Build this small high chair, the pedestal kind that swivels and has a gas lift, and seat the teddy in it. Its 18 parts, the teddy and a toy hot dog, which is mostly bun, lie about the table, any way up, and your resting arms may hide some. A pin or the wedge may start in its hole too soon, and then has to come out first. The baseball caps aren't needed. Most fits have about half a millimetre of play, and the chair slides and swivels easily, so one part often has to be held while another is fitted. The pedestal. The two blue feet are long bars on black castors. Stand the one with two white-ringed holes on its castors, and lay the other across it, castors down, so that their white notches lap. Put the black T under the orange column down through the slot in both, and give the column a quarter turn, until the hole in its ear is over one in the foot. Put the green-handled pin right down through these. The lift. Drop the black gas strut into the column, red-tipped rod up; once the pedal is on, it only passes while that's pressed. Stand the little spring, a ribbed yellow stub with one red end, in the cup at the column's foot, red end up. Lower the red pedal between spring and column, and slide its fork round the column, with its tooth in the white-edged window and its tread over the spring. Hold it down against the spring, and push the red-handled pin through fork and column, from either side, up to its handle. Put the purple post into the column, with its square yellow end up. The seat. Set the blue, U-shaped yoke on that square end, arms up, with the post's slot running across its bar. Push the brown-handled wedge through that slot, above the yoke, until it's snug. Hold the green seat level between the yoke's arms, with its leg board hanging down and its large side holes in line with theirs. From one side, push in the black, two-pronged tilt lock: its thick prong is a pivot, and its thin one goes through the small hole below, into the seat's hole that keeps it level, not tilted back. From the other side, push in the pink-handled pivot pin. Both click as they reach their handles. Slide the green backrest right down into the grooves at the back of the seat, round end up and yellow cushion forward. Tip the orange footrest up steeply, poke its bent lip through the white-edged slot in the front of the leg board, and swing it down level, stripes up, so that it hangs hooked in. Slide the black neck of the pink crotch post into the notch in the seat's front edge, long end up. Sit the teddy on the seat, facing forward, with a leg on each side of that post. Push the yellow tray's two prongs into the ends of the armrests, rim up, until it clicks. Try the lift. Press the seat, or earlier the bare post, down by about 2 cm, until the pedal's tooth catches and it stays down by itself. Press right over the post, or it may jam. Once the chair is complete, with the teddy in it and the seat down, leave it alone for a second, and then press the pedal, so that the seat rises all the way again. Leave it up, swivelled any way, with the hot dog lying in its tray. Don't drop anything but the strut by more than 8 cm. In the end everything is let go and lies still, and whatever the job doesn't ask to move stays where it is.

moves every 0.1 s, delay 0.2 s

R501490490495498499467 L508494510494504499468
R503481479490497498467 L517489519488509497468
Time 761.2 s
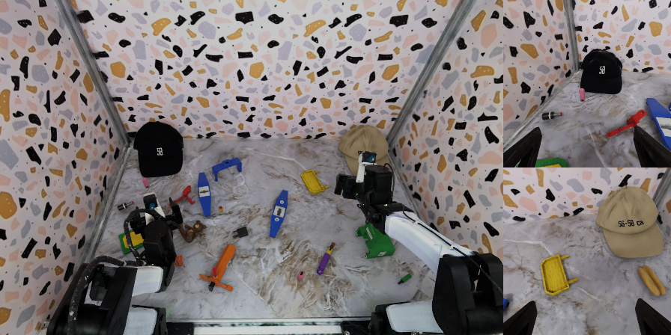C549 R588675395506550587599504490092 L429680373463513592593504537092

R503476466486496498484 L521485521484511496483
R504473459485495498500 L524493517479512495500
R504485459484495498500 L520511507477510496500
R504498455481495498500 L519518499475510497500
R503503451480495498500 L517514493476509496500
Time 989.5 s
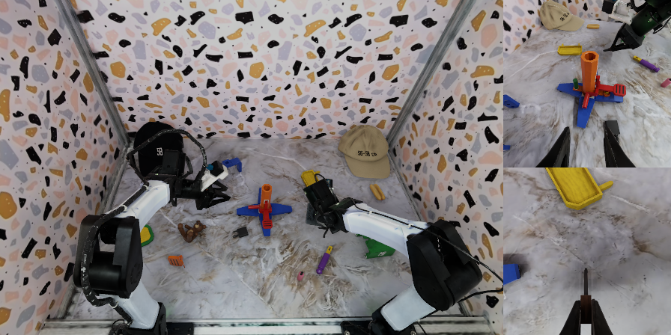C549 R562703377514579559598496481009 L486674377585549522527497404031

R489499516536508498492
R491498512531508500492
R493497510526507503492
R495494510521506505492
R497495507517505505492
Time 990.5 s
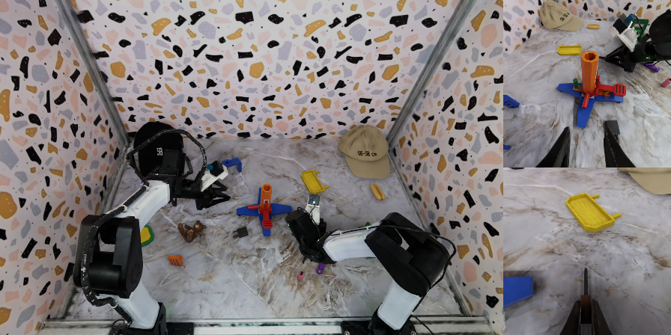C549 R556708379521551583597495478009 L486674377585549522527497404031

R500498502508504504492
R501497502508503503492
R501498502507503503492
R501498502506503503492
R502499501506503503492
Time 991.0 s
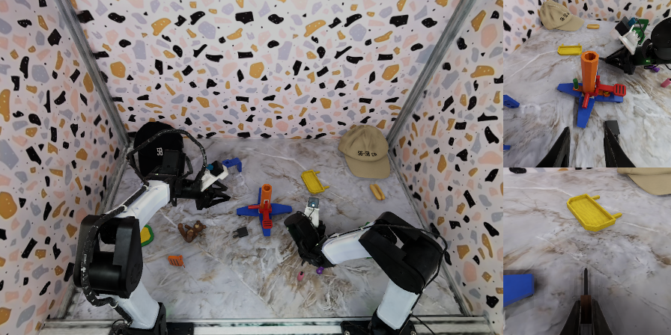C549 R555709379521548585597497477009 L486674377585549522527497404031

R501499501505503502492
R500498502504502503492
R498496503504501503492
R498495503503501503492
R499498501
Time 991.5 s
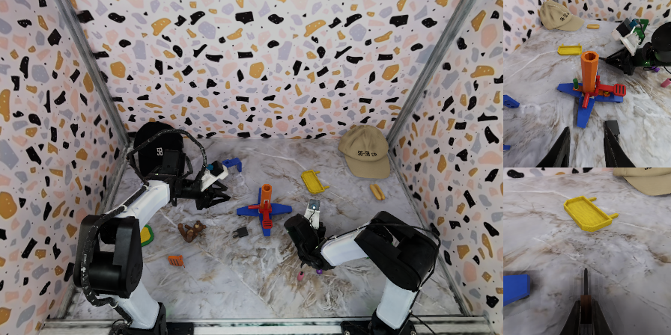C549 R556709379523545586597499475009 L486674377585549522527497404031

hold
hold
hold
R500505500
R500508500
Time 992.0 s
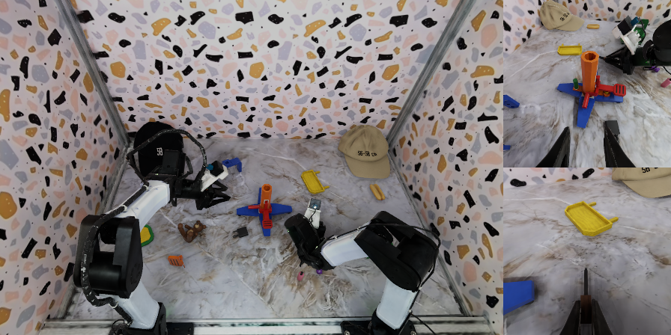C549 R556708380523544587597501474009 L486674377585549522527497404031

R500510500
R500507500
R499506500
R499506500
R500508500
R500506500
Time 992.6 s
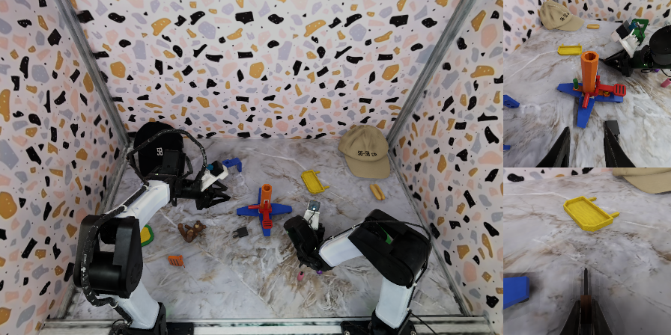C549 R556711380523544587597500474009 L486674377585549522527497404031

R500503500
hold
hold
hold
hold
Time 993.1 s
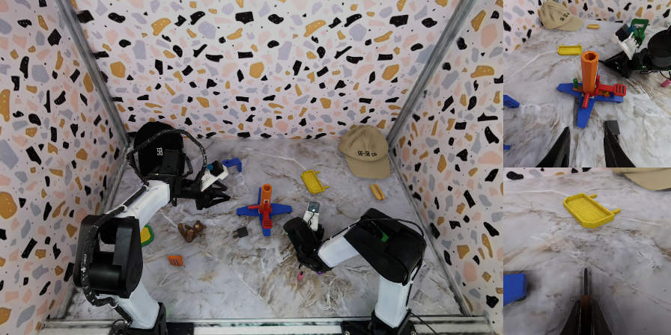C549 R556713380523544587597501474009 L486674377585549522527497404031

R500501499499500500514
R500501500499500500509
R500501500499500500507
hold
hold
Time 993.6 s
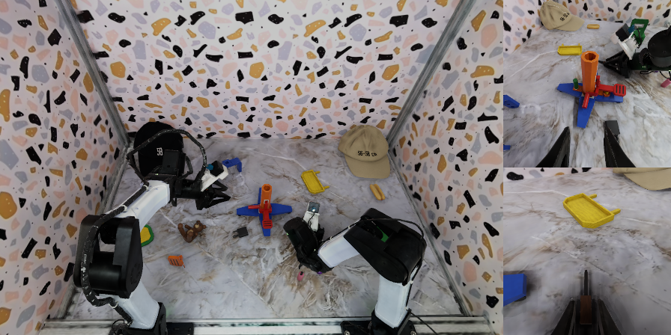C549 R556713380523544587597501474018 L486674377585549522527497404031

hold
hold
R498497490499500500500
R496494481498501501500
R495493478490500502500
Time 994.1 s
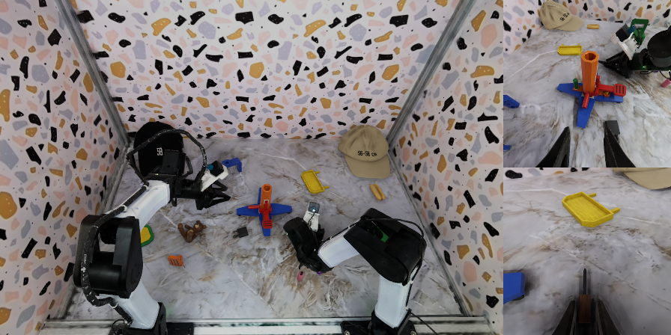C549 R556713379523545586596501474018 L486674377585549522527497404031

R498492480483500503500
R504493488478501504500
R506495492475502505500
R512499490472502504500
R514500485471502504500
